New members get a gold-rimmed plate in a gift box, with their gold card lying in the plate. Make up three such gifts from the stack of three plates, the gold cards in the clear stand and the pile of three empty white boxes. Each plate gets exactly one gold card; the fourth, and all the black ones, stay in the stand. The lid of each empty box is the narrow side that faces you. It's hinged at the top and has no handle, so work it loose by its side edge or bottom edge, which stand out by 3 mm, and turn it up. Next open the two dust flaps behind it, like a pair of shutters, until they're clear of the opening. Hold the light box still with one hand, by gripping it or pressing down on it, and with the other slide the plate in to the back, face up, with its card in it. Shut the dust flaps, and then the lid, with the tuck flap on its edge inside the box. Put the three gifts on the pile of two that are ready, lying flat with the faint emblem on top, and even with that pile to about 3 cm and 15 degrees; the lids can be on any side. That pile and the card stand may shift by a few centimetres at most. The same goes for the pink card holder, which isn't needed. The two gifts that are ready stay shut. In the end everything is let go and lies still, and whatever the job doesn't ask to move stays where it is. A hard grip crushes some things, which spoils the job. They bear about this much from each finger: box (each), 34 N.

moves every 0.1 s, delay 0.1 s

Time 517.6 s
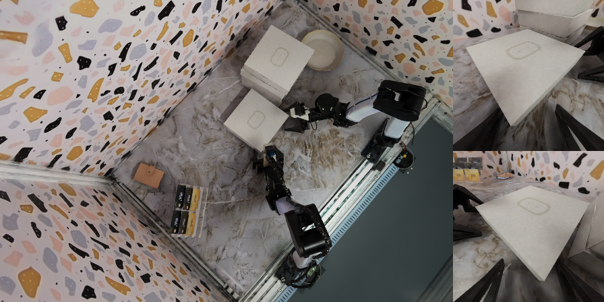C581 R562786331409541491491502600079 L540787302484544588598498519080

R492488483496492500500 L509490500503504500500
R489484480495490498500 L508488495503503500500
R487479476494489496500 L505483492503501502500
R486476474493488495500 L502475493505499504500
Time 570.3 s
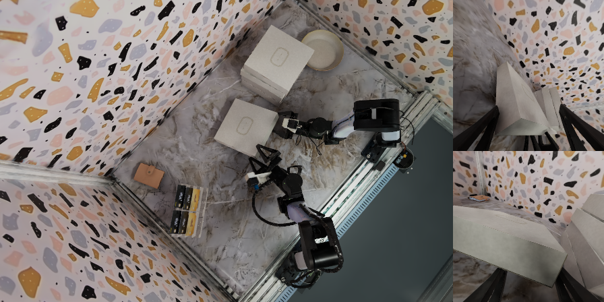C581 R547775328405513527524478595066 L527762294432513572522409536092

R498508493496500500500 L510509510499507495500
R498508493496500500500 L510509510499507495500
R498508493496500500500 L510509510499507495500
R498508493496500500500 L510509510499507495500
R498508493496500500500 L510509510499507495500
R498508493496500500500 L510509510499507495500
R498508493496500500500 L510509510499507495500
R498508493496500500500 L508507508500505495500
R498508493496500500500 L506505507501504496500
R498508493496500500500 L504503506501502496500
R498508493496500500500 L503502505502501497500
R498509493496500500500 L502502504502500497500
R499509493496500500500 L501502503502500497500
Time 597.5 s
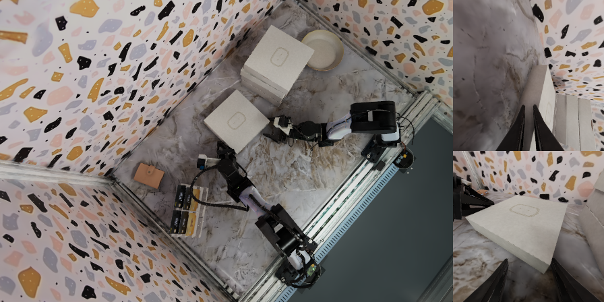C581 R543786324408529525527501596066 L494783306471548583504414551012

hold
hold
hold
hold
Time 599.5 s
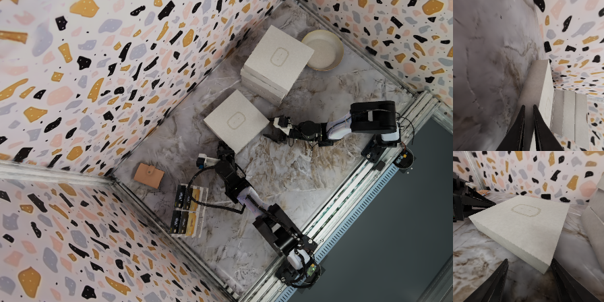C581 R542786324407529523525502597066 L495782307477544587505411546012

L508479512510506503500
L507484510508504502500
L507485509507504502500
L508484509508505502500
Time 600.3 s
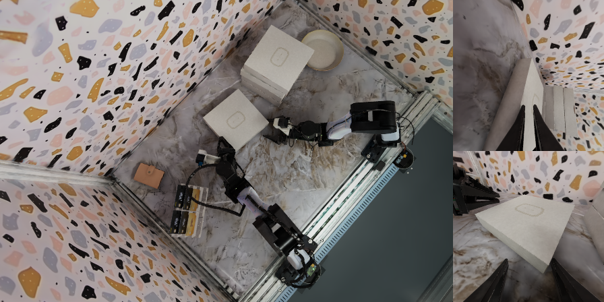C581 R542786323407529521523502597066 L496775310481534592512408536012

L505492505504502501500
R501501502 L504493505504501501500
L504494505503501500500
L504495504
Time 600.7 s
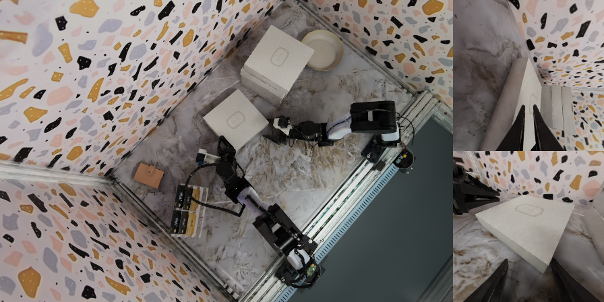C581 R542786323407529521523502597066 L496774311481532593513407535012

L504496504
L504497503
L503499502
hold
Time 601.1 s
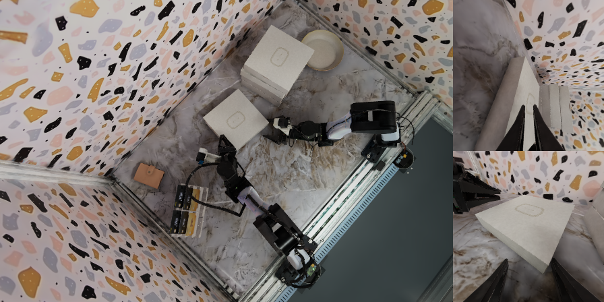C581 R542786323407529521523502597066 L497773312482530594513406533012

hold
hold
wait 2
R501500504501502499500 L489502496498495503500
R501500509502504499500 L479503493496490506500
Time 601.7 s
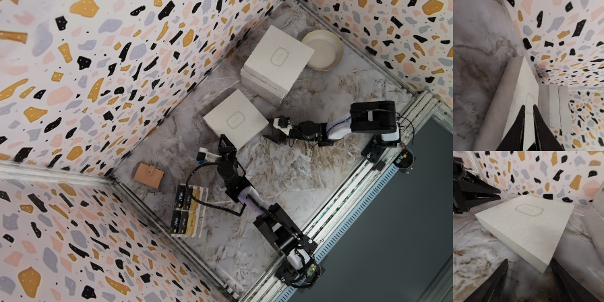C581 R542786323407529522523502597066 L498773312482530594513406533012

R498500512502503498500 L477513488491490504500
R495500514502501498500 L478523484486491502500
R493501514502499497500 L488530483483496498500
R493502511502497496500 L495534482482499495500
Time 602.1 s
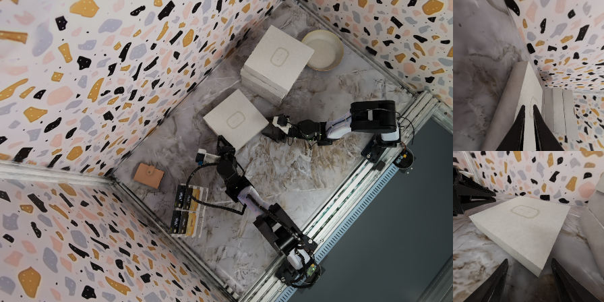C581 R541785327407528525527501596066 L495776311477536590513409540012

R495504505501495496500 L497529483485500495500
R497505499500494497500 L501522487489502495500
R498504495499494498500 L505516491493504495500
R499503494499494498500 L508513493495505495500
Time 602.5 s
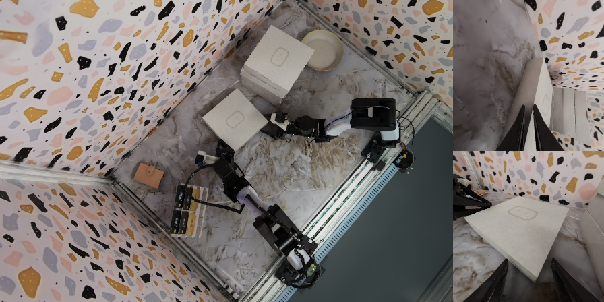C581 R540785328407529522523500597066 L495780308480544587510412547012

R498503493499494498500 L512513493495507494500
R499503493499494498500 L515513494496508493500
R498502494499494499500 L516513494496508493500
R498501493499494499500 L515513494496507493500
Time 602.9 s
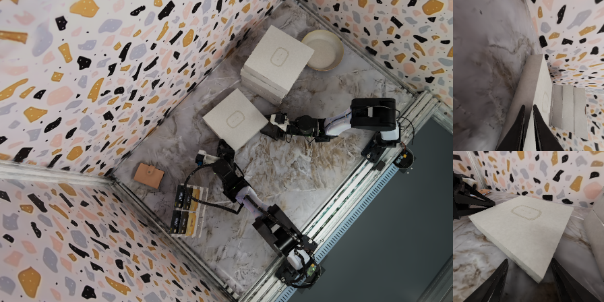C581 R540785327407530520521501598066 L497780308484544588510412546012

R498501491499493499500 L516513494496508492500
R498501490499493499500 L517513494495508492500
R498501489499492499500 L519513494496508492500
R498501488499492499500 L518513495495508493500
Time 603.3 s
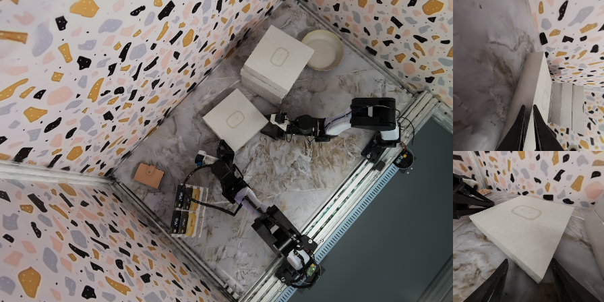C581 R540785327406530519520501598066 L497780308488544589509411545012

R498501489499493499500 L518514495495507493500
R498501489499493499500 L517513495495507493500
R498501490499494499500 L517513496496506494500
R498501490499494499500 L517513496496506494500
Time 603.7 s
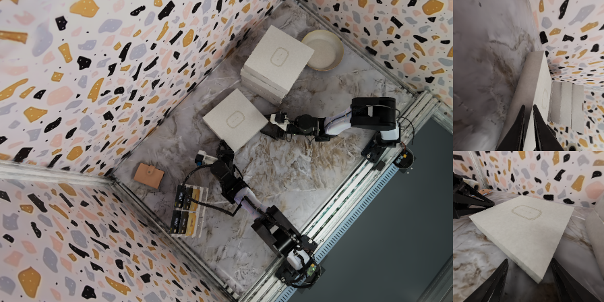C581 R540785327406530518519501598066 L497780307489544589509411545012

R498501491499494499500 L517513496496506494500
R498500491499494499500 L517513496496506494500
R498500491499495500500 L516513496496505494500
R498500491499496500500 L515513497495504494500
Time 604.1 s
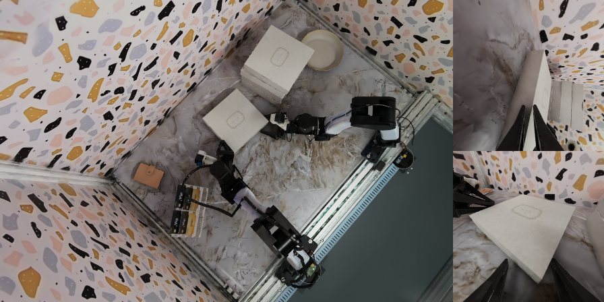C581 R540786327406531516518501598066 L497780307490544589510411545012

R498499491499496500500 L515513497495504494500
R498499492499496500500 L514512497496503495500
R498499492499497500500 L514512497496503495500
R498499492499497500500 L514512497496503495500
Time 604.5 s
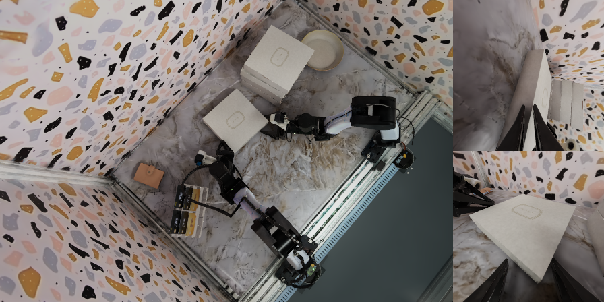C581 R540786327406531516518501598066 L497781307491544589510411545013

R498499492499497500500 L514512497496503495500
R498499492499497500500 L514512497496503495500
R499499492499497500500 L514512497496503495500
R499499492499497500500 L514512497496503495500
R499499492499497500500 L514512497496503495500
R499499492499497500500 L514512497496503495500
R499499496500499500500 L506511497496500500500
R500500500501502500500 L498509497495497505500
R500500502501503500500 L491511495493493506500
R501500504501504500500 L485513493492489506500
R501500504501504500500 L487517492490488503500
R501500504501504500500 L489520490488489501500
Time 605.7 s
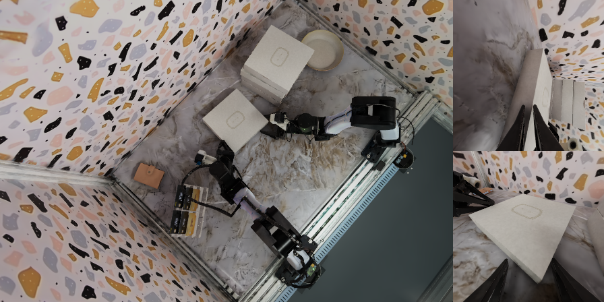C581 R539786327406531516518501598066 L497780307490544589513412545013

R501500504501504500500 L490520490489490500500
R501500504501504500500 L491520490489490500500
R501500504501504500500 L492519491490491500500
R501499504501504500500 L493519492491491500500
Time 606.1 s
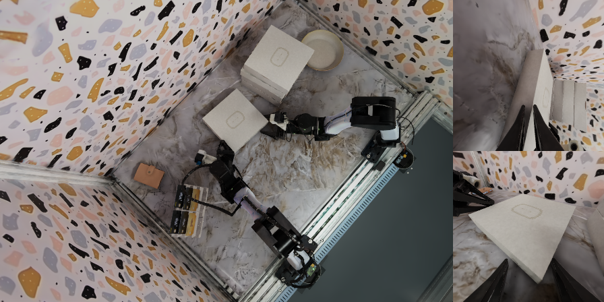C581 R539786327407531517518501598066 L497780307490546588512413547013

R501499503501502500500 L495518493491492500500
R501499502 L498518495492493500500
R500499500500499500500 L501518496492494500500
R500499498 L503517498492495500500
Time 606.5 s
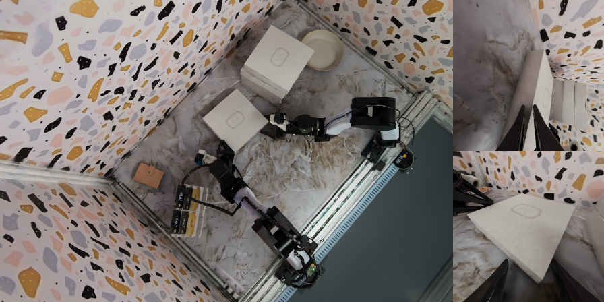C581 R539786327407531518519500598066 L497780307490546588513413547013

R500499497499498501500 L504517498492496500500
R500499496499497501500 L506517499493497499500
R499498495499496501500 L509517500493498498500
R499499494499496501500 L511517500493498498500
R499498494499496501500 L511517500493498498500
R499498494499496501500 L510517500493498498500
R499498494499496501500 L510517500493498498500
R499499494499496501500 L510517500493498498500
R499498494499496501500 L510517500493498498500
R499499494499496501500 L510517500493498498500
R499498494499496501500 L510517500493498498500
R499499494499496501500 L510517500493498498500
R499499494499496501500 L510517500493498498500
R499499494499496501500 L510517500493498498500
R499499494499496501500 L510517500493498498500
R499498494499497501500 L510517500493498498500
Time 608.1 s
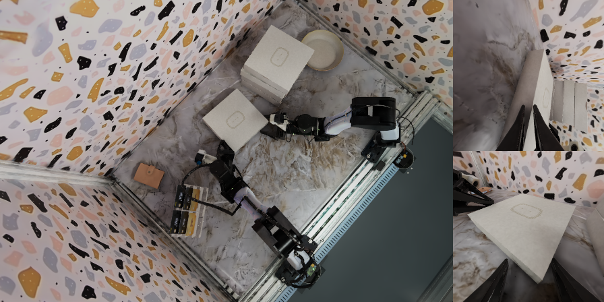C581 R539786327407531518519501598066 L497780307490546588513413547013

R499498494499497501500 L511517500493498498500
R500499498500499500500 L501509501497496502500
R501499501500501500500 L492501502500494505500
R501499503501502500500 L486498501501492507500
R501499505501503500500 L479495500502490509500
R501499505501503500500 L474495497501488510500
R501499505501503500500 L469495495501486510500
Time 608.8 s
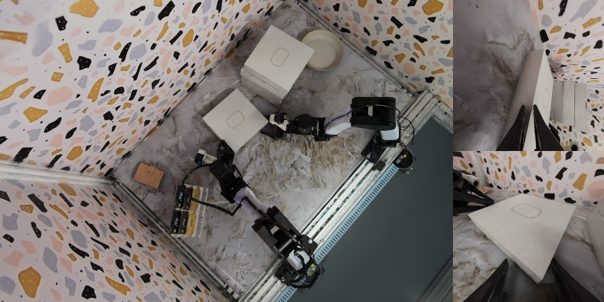C581 R539786327407531517518501598066 L497780307489546588513413547013

R501499506501504500500 L469496494500486510500
R502499507501505500500 L470497494500486509500
R502499508501505500500 L473502492498486507500
R502499509502505500500 L476506491496487505500
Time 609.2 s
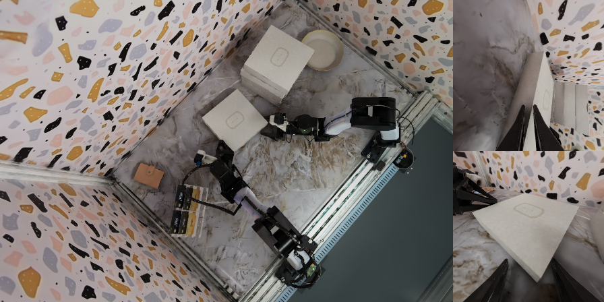C581 R539786326406532516517501599066 L496780307487546588514413548013

R502499510502505500500 L476507490496487505500
R502499509501505500500 L478510489495488504500
R502499508501504500500 L480512488494488502500
R501499508501504500500 L481515487493488501500
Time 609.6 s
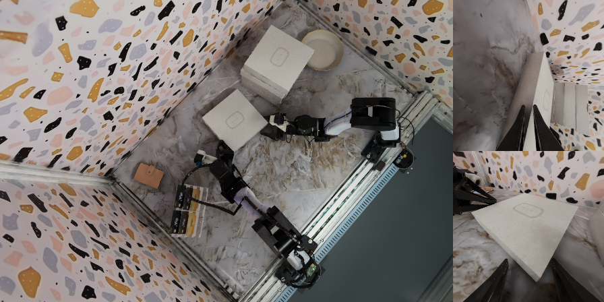C581 R539786326407531517518500598066 L496780307487546588514413548013

R501499506 L482515487493488501500
R501499504 L485515488493490500500
R501499503 L488515489493491500500
L488515489493491500500
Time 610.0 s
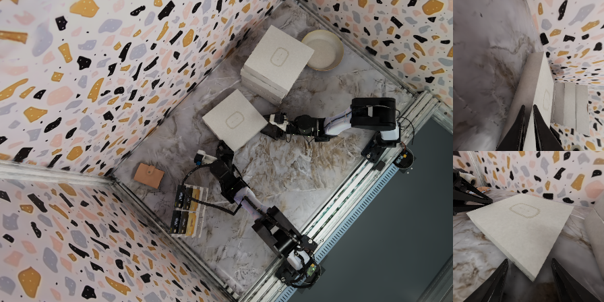C581 R540786327407531520521500598066 L496780307487546588514413548013

L488515489493491500500
L487515489493491500500
L487515489493491500500
L488515489493491500500
L488515490494491500500
L488513490494492500500
L488513490494492500500
L488513490494492500500
L488513491494492500500
L488513491494492500500
L489513491494492500500
L489513491495492500500
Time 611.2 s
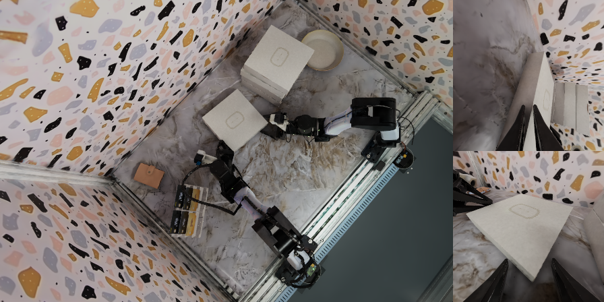C581 R540786327407531520521500598066 L496780307487546588513413548013

L488513491495492500500
L488513491495492500500
L489513491495492500500
L488502496499494503500
L487493501504496506500
L485484504507496508500
L482476507511496511500
L479476506511494512500
L477475506510493513500
L474477504508491512500
L473479503507490512500
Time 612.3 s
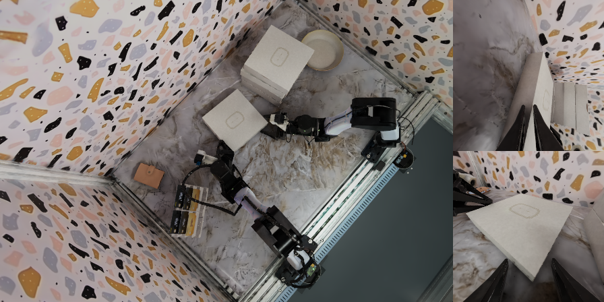C581 R540786327407531520521500598066 L496780307486545588515413547013

L472481501506488512500
L472481501506489511500
L473484499505489510500
L473486498504489509500
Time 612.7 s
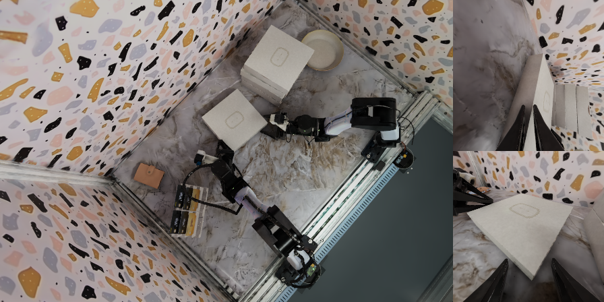C581 R540786327407531520521500598066 L495780308483545588515413547013

L473489496503489508500
L473489496503489508500
L474488496503489508500
L474488497503490508500
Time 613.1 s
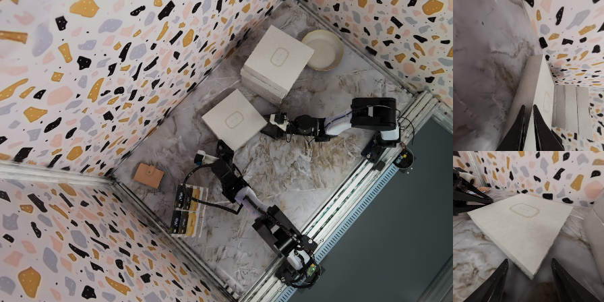C581 R540786327407531520521500598066 L495780308482545587515413548013

L474488496503490508500
L474489496503490507500
L475489497503490507500
L478489498503491507500
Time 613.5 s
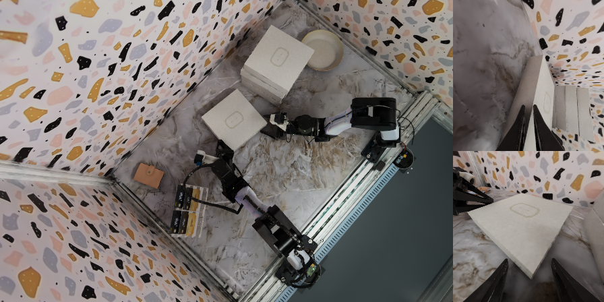C581 R540786327407531520521500598066 L494780308480545587515414548013

L481489499503493506500
L487488501504496505500
L493481504506500505500
L497478507507502504500
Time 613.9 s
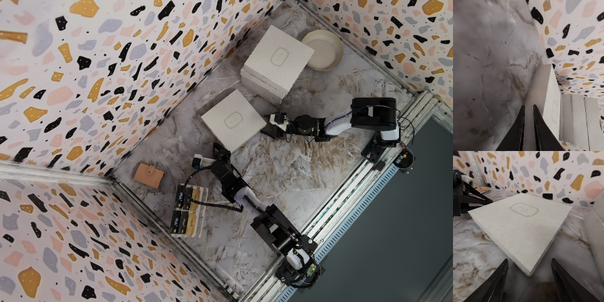C581 R540786327407531520521500598066 L489783305471548583513416553013

L499479507507503504500
L500482506506503503500
L501484506505503502500
L502488504503502501500
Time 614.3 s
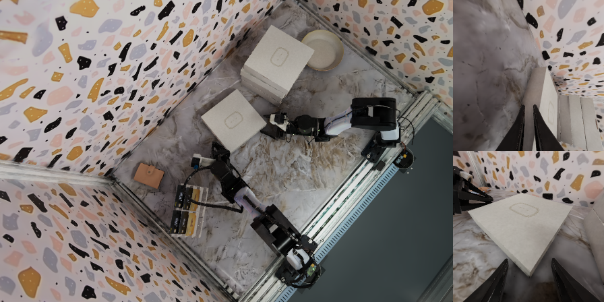C581 R540786327407531520521500598066 L489781306471544585516415550013

L502490503
L501492502
L500492502
L500492502
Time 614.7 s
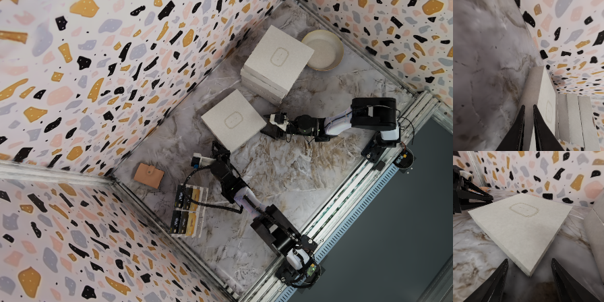C581 R540786327407531520521500598066 L489780307472543586516414549013

L499493502
L499494502
L500497501
hold
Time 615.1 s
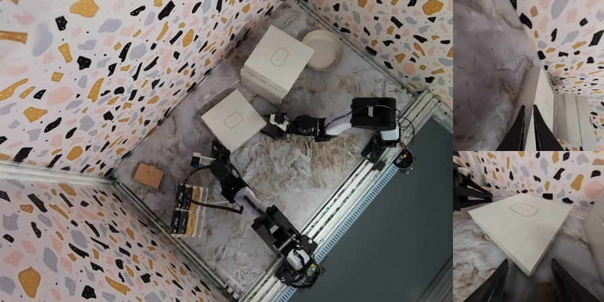C581 R540786327407531520521500598066 L489778307471542586517414548013

hold
L501502500
L500502500
L500502499
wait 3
L501508497496499497500
L501514495493499495500
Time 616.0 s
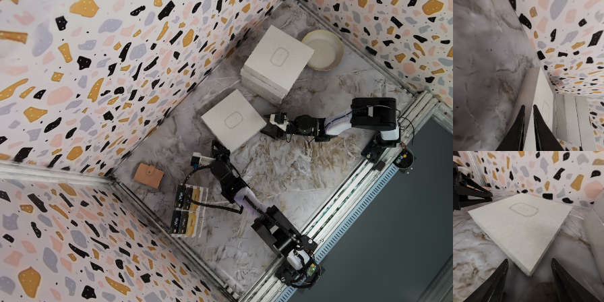C581 R540786327407531520521500598066 L489778307472543586516414548013

L503518493491498493500
L504520491491498493500
L504517492493498495500
L501511494495499497500
